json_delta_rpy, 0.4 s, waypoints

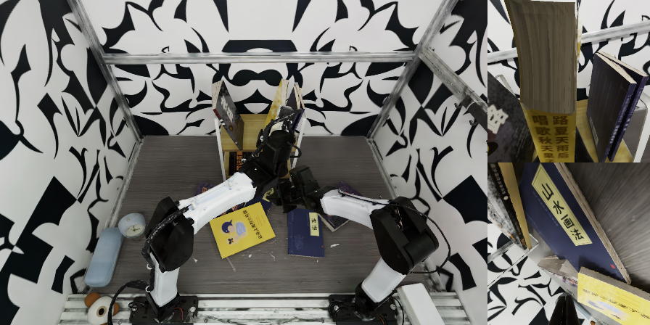R 351 -37 86, 36 63 -69, -75 -25 -62, 0. L 453 -36 362, 100 -6 -5, -7 -98 -19, 9. Camera -120 67 891, 62 -1 -78, -1 -100 0

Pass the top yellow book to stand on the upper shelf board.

{"right": {"rotation": {"roll": -0.1, "pitch": -0.1, "yaw": 0.1}}, "left": {"position": {"x": 31.9, "y": -12.1, "z": -11.3}, "rotation": {"roll": -0.1, "pitch": 0.0, "yaw": 0.0}, "grip": 0.00}}
